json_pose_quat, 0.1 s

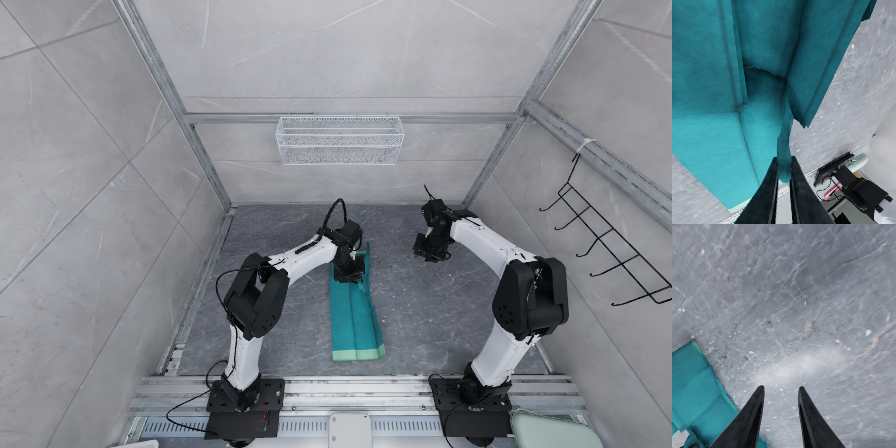R 386 -241 102, 16 3 -99, -42 -90 -10, 34. L 306 -16 79, -8 -45 -89, 5 -89 44, 11. Camera -47 64 799, 64 0 -77, 0 -100 0
{"right": {"position": [0.386, -0.241, 0.102], "rotation": [0.035, -0.972, 0.220, -0.076], "gripper": 0.034}, "left": {"position": [0.306, -0.016, 0.079], "rotation": [0.229, 0.972, 0.014, -0.046], "gripper": 0.011}}

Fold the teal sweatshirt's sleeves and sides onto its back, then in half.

{"right": {"position": [0.396, -0.212, 0.101], "rotation": [0.038, -0.988, 0.121, -0.091]}, "left": {"position": [0.316, -0.011, 0.069], "rotation": [0.326, 0.945, -0.013, -0.015], "gripper": 0.000}}
